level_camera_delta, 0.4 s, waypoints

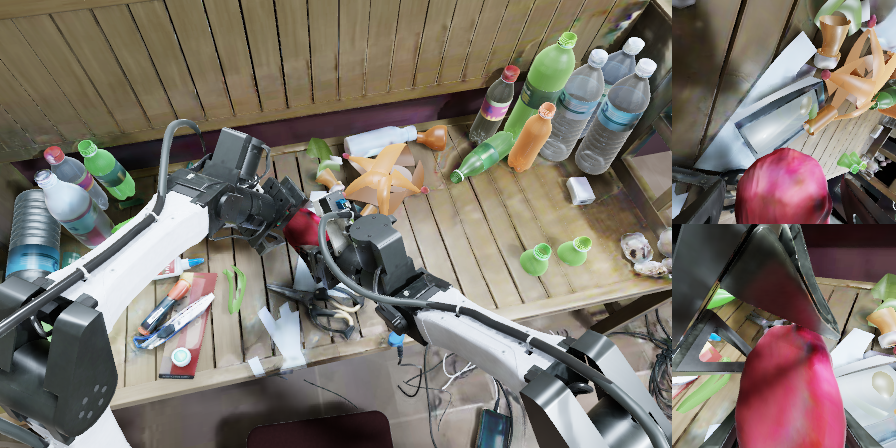R -36 682 352, -64 47 61, 75 21 63, 56. L -73 677 390, 50 81 29, 63 -58 52, 79. Camera 797, 0 87 49, 100 0 0

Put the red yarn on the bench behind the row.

R521498487499500499496 L455480502499492509501
